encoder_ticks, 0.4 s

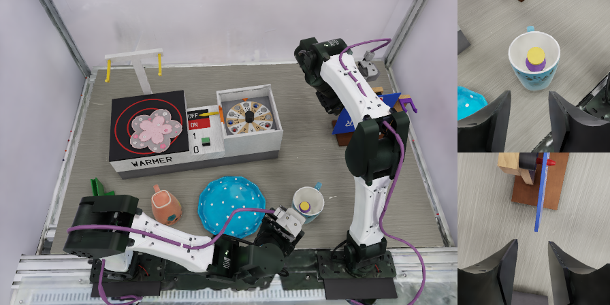R joints 15 118 115 -87 43 91, 406 -287 179, 20 -64 -74, -97 -26 -4, 31. L joints -98 95 50 23 -54 -15, 76 -121 150, 73 -64 -22, -67 -74 -6, 41. Camera -193 7 938, 51 2 -86, -1 -100 -3
2221,3385,3362,1060,2532,3087,31,938,3135,2616,2315,1434,1881,41

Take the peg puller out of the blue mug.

2221,3390,3360,1059,2532,3088,32,925,3180,2645,2351,1385,1900,42
